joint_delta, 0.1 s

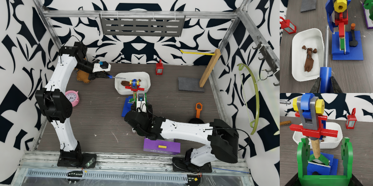R joints 70 81 51 -11 58 36, 252 -27 214, 93 9 -35, 10 -100 1, 59. L joints -3 113 116 -82 47 94, 391 161 265, 10 -73 -67, -96 10 -26, 15. Camera -169 -36 925, 56 2 -82, 4 -100 0

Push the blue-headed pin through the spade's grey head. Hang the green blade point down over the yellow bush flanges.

R514535476794565316460 L503490488459527513485
